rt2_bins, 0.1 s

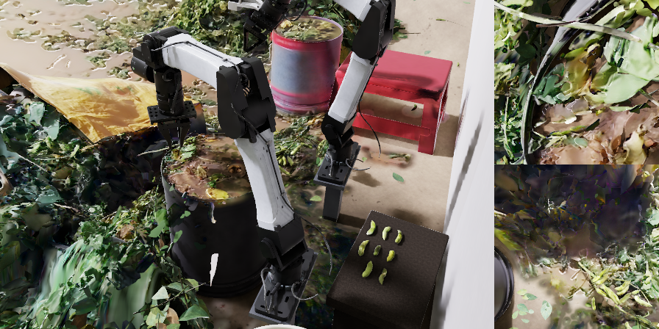R 273 -274 504, 47 0 -88, 0 -100 0, 94. L 328 85 385, -1 1 -100, -79 -62 0, 22. Camera -196 923 1048, 30 -74 -60, -93 -38 0

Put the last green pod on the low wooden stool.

0 128 128 128 128 128 128 0 126 121 128 128 128 151 196
